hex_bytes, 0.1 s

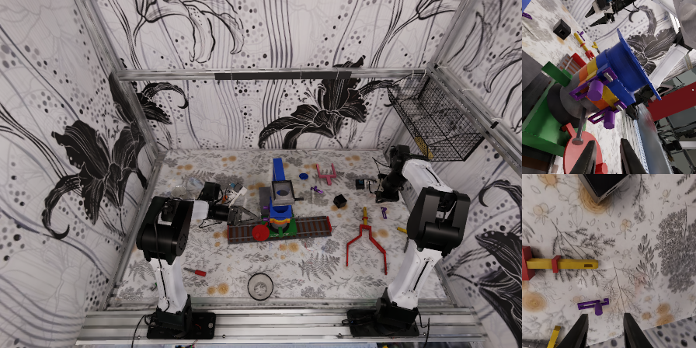R 449 804 548, -4 99 16, 17 -15 97, 34. L -30 775 440, 98 13 -12, 3 -80 -59, 23. Camera 897, -1 77 64, 100 1 0

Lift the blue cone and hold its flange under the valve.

7B780F81881E7C97E5A1D800800800800800800BF1
